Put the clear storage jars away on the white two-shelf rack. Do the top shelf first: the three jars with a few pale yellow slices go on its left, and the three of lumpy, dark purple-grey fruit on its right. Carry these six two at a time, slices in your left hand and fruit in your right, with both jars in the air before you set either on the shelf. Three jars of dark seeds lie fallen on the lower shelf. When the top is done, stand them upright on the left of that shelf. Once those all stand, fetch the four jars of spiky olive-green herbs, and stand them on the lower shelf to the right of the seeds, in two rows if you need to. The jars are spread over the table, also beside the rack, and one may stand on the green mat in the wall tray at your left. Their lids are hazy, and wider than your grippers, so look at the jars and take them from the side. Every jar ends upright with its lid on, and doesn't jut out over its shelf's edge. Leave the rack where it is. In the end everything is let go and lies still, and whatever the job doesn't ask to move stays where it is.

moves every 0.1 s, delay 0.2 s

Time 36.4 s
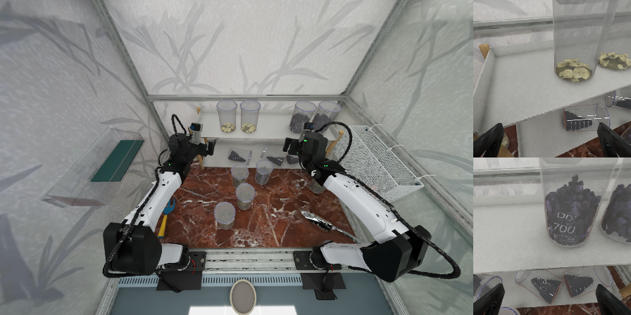C550 R569623370508529595600500491093 L462623377534522591593502464093

R481522483506489500500 L479531495501502502500
R483518486505490500500 L482529496
R482515487506490500500 L483528497501502502500
R481514486508489501500 L481529500501502502500
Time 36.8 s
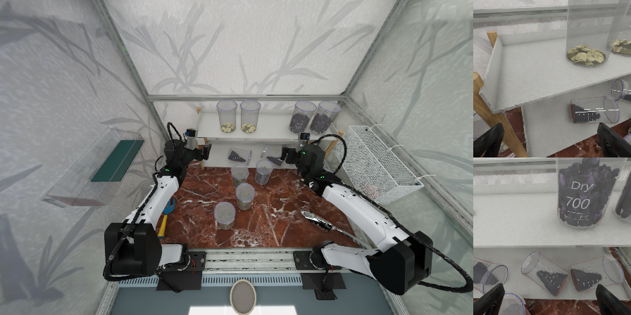C550 R566630366502527596600501498093 L457629376534522591594502465093

R480521482507489500500 L476537502
R483515486507490500500 L480536502499502502500
R483516488506490500500 L482536502499502502500
R483518489507489500500 L482533502500503503500
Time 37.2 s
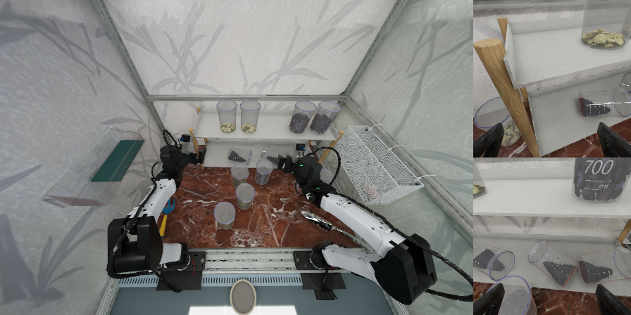C550 R563640361494525597600501506093 L449637377533522592594503466093

R481526486506488500500 L478536504500502502500
R482521488505489500500 L481533502499502502500
R482519487506489500500 L482531504500502502500
R481519486507489501500 L481526507502503503500
